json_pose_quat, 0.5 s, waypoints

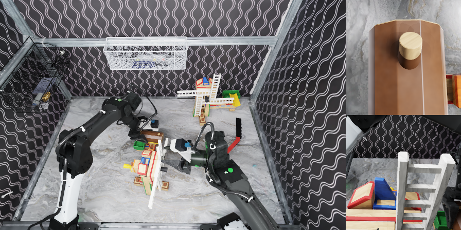R 210 -76 289, 20 96 -19, 98 -18 10, 46. L 401 29 110, -9 -49 -87, -98 17 0, 66. Camera -101 -108 914, 62 1 -79, 1 -100 -1
{"right": {"position": [0.210, -0.076, 0.289], "rotation": [0.376, -0.573, -0.518, -0.512], "gripper": 0.046}, "left": {"position": [0.401, 0.029, 0.110], "rotation": [0.198, 0.621, -0.740, 0.167], "gripper": 0.066}}

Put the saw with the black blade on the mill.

{"right": {"rotation": [0.376, -0.573, -0.519, -0.512], "gripper": 0.047}, "left": {"position": [0.402, 0.033, 0.117], "rotation": [0.194, 0.622, -0.741, 0.165]}}
